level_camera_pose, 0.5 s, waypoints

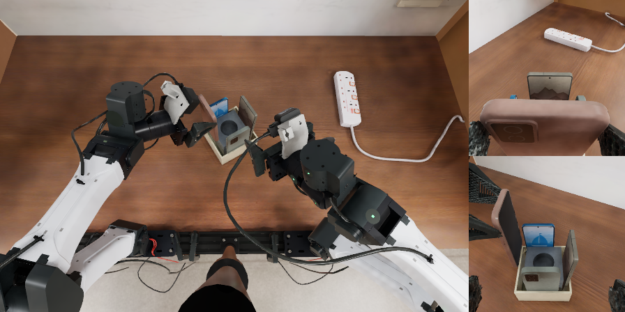R 77 515 234, -48 41 78, 86 3 51, 90. L -68 567 315, 79 37 48, 51 1 -86, 77. Camera 806, 1 94 34, 100 -1 0
R519629308452541578586503551090 L483642329579537548551501414077

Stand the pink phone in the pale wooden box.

R519629308452541578586503551091 L483647329580538547551499414036
